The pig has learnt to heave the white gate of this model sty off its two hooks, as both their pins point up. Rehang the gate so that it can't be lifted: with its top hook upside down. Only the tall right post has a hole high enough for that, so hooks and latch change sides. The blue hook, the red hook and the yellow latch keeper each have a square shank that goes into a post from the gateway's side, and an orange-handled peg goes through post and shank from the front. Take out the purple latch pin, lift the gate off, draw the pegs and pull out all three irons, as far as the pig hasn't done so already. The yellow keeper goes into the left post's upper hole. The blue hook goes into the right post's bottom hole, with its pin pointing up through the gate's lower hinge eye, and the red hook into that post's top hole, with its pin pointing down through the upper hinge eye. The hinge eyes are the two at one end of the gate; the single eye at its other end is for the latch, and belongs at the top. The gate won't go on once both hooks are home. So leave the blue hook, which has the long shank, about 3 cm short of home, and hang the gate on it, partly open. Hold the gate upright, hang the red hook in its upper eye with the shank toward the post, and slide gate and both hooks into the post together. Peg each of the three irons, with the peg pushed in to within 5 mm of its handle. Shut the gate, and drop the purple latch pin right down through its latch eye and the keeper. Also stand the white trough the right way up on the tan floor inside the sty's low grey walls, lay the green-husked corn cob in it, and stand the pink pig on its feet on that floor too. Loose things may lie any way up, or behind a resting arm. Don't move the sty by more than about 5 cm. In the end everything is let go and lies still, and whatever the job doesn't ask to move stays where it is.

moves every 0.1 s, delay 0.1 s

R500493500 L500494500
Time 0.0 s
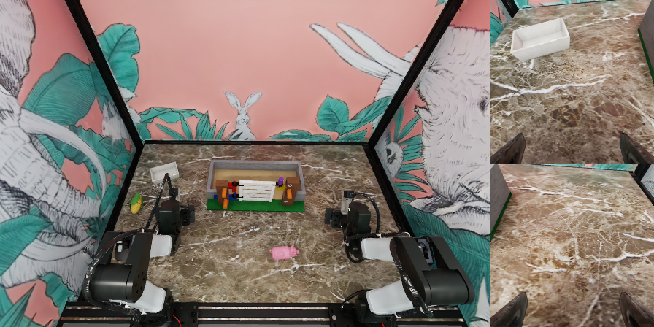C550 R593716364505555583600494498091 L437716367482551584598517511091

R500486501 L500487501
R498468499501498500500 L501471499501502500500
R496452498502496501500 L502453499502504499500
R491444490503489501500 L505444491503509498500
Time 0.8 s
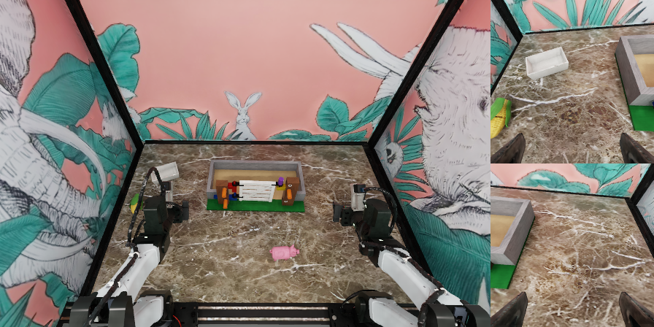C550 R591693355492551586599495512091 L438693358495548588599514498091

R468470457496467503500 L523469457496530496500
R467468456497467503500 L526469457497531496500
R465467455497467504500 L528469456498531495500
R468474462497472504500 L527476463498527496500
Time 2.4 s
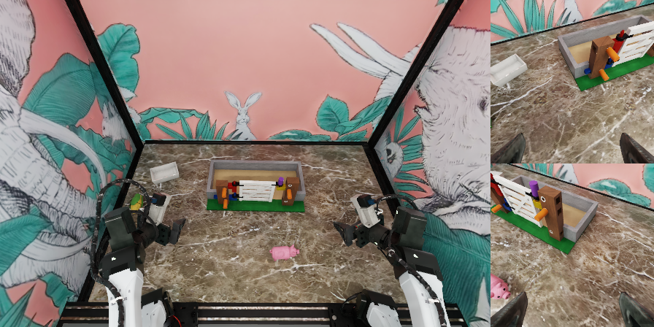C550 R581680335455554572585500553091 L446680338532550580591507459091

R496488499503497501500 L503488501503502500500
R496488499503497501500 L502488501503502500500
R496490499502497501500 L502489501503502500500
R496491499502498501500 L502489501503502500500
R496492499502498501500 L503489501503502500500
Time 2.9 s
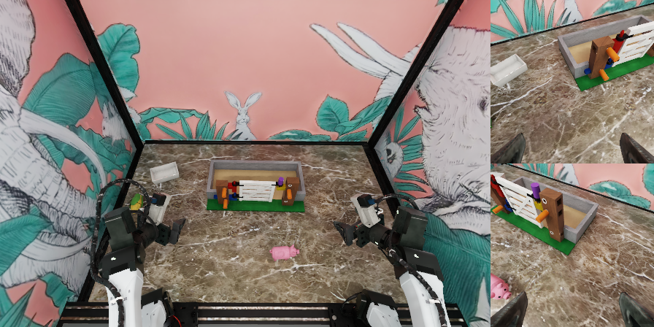C550 R581680335455553572584499554091 L446680338532550580591507459091

R496492499502498501500 L503489501503502500500
R497492500 L503489501503502500500
R497492500 L502489501503502500500
R497492500 L502489501503502500500
R497492500 L502490501503502500500
R497492500 L503492500503502499500
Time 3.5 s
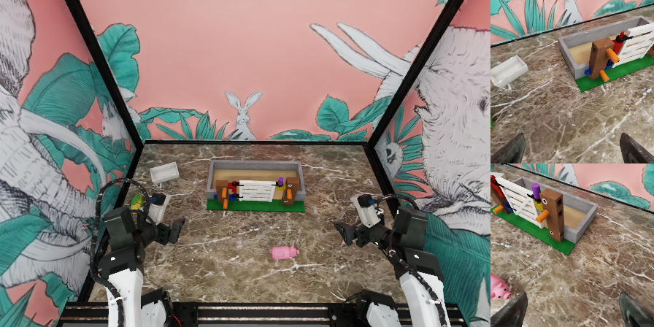C550 R581679335455553572584499554091 L446679338532550581591507459091

R497492500 L503492500503502499500
R497493499 L503492500503502499500
R497495499 L503492500502502500500
R497495499 L503492500502502500500
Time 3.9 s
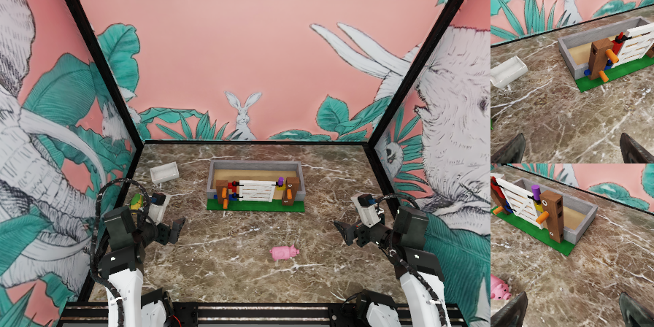C550 R581679335455553572584499554091 L446679338533549581591507459091

R497495499 L502493500
R497495499 L502494500
R497495499 L502494500
R498496499 L502494500
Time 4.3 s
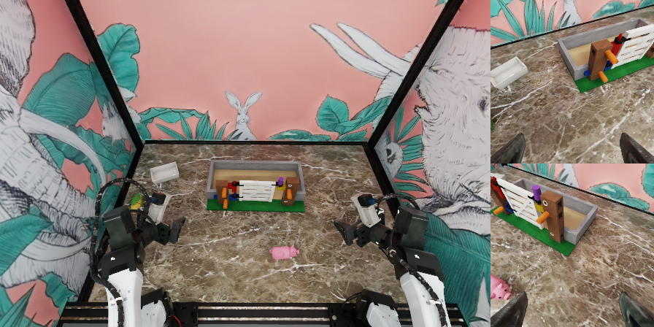C550 R581678335455552572584499554091 L446679338533549581591507459091

R498497499 L502494500
L502495500
L502495500
L502495500
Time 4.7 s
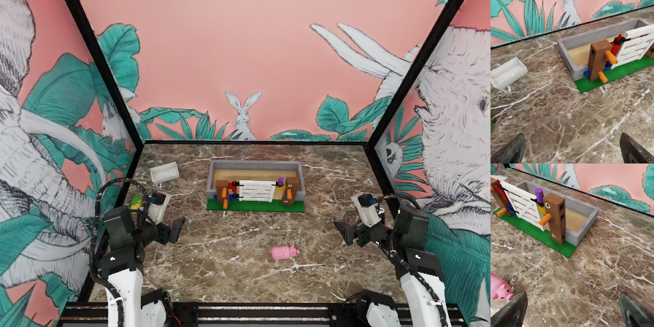C550 R580678335454552572584499555091 L446678338533549581591507459091

L501496500
L501496500
L501497500
L501497500
L497499506499499499460
L493501512497497499460
L485506523494494498460
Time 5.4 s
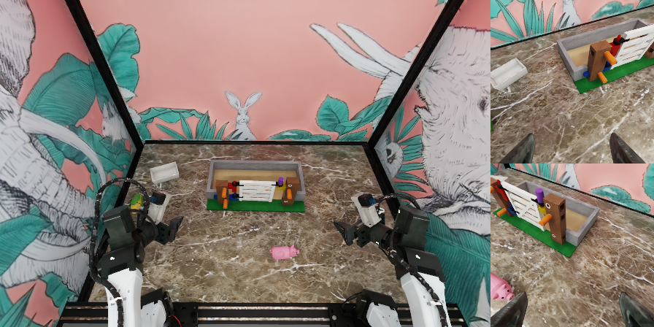C550 R580677335454552572584499555091 L446679339534550580591506458051

L478509532492490499476
L476508533493489500486
L473507535493487501500
L472506536493487501500
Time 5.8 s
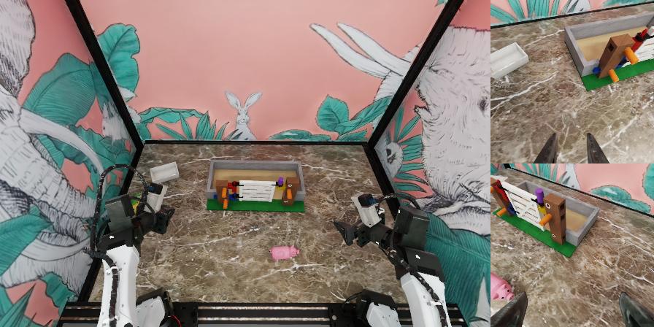C550 R580677335454552572584499555091 L441684347530560575594497465029

L471506539492486501500
L470509540491486501500
L470511539491486501500
L470512538491486501500
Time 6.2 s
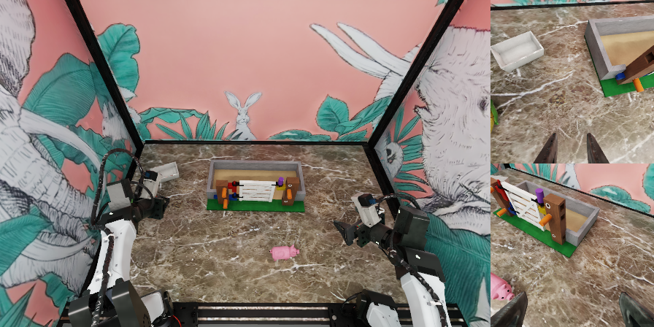C550 R580677335454552572584499555091 L433688359522568570597492477029

L471513538490486501500
L471513537489485501500
L472514536489485501500
L473517533487485500500
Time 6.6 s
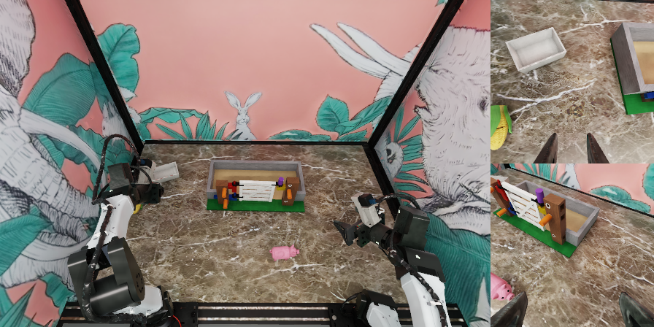C550 R580677335454552572584499555091 L424691372514574565599490489029

L473520530486485499500
L474521529485485499500
L474522527484486498500
L475522526484486498500
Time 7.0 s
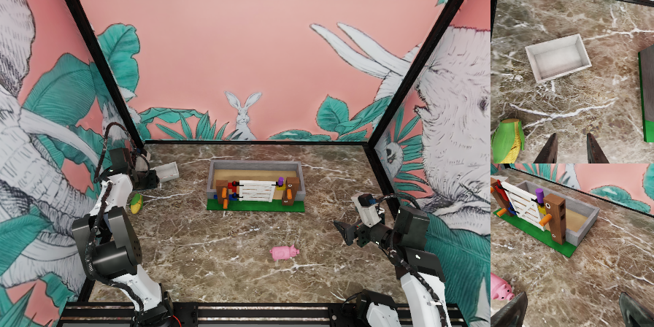C550 R580677335454552572584499555091 L416696385508581558599488503029

L477522521484486499500
L477524519483486498500
L477525518482486498500
L481522512485488499500
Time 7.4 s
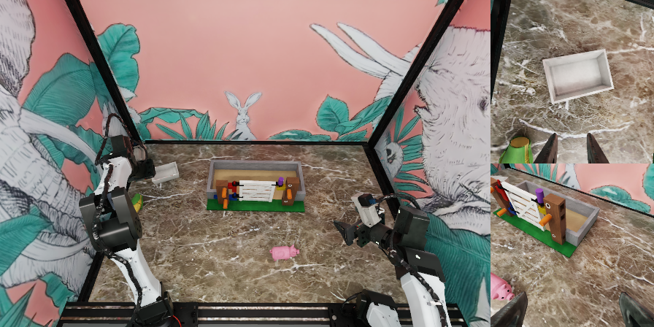C550 R580677335454552572584499555091 L408700397504587550598487515029

L485523506485489499500
L488522501485490499500
L487519504487491499500
L490522501488492499500
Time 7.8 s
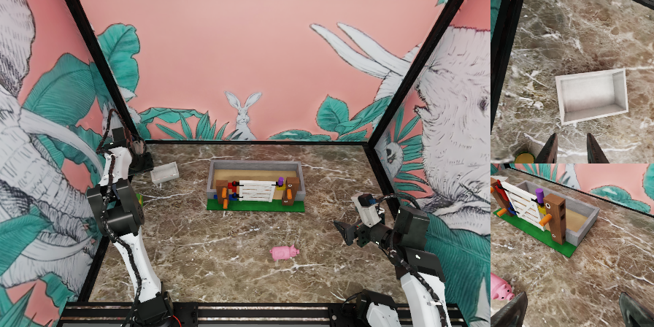C550 R580677335454552572584499555091 L404703403502590544597487522029

L494523496488493499500
L495522494489494499500
L496520494491495500500
L496518494492496500500
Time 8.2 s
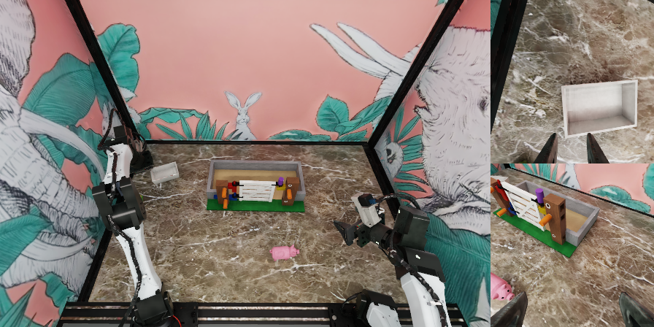C550 R580677335454552572584499555091 L402707406501592539595487528029

L497517495493497500500
L497517496494497501500
L498519495494497501500
L498517494494497501500
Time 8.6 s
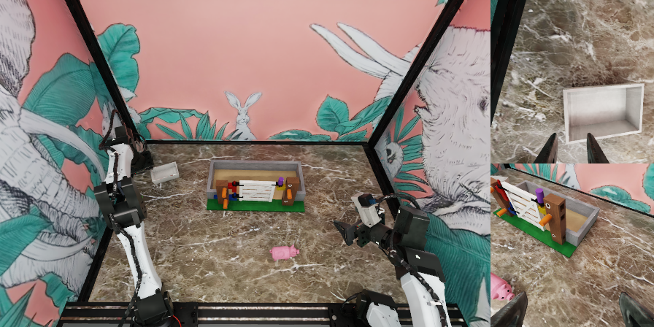C550 R580677335454552572584499555091 L402709406501593537595487529029

L498516494494497501500
L498514494495498501500
L498512494495498501500
L498511494495498501500
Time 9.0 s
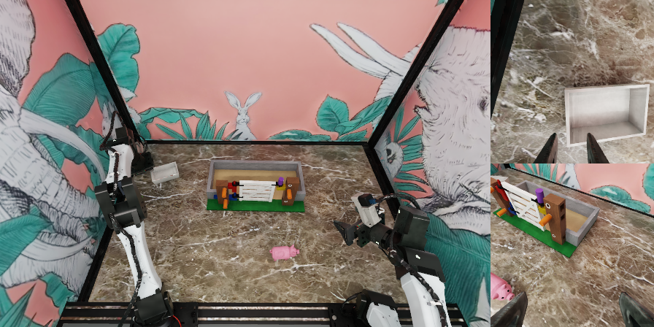C550 R580677335454552572584499555091 L402710406501593536595487530029

L498510495495498501500
L498510495495498501500
L498511494495498501500
L498511492495498501500
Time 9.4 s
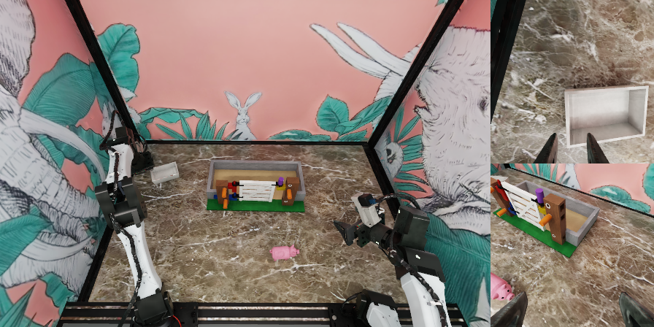C550 R580677335454552572584499555091 L402710407501593537595487530029

L498512492495498501500
L499512492495498501500
L499512492495498501500
L499512492495498501500
L499512492495498501500
L499512492495498501500
L499511493495498501500
L499509495496499500500
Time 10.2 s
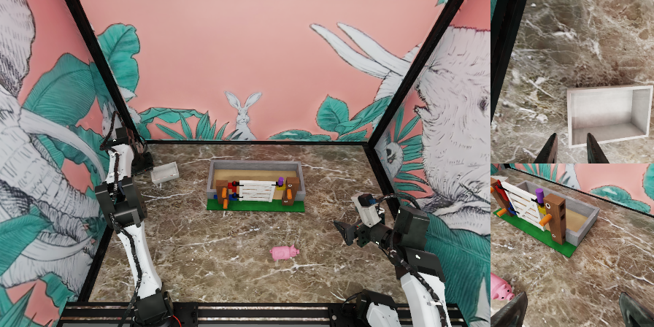C550 R580677335454552572584499555091 L401711406500594535594489531029

L500507496497499500500
L501506496
L501505497
L501505497
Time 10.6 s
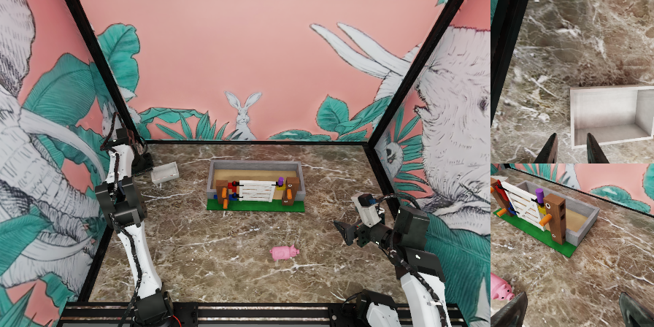C550 R580677335454552572584499555091 L401712406499594534594489532029

L501505497
L501505497
L501505497
L502505497
L501506498
L502506498
L502509499
L502511500499500500500
L502511501
L502511503501500501500
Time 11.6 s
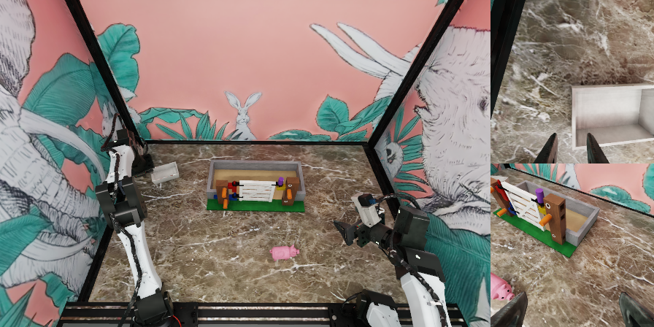C550 R580677335454552572584499555091 L401714404500595532594489532029

L502510506
L502508506503501502500
L502505508503501502500
L501505509503501502500
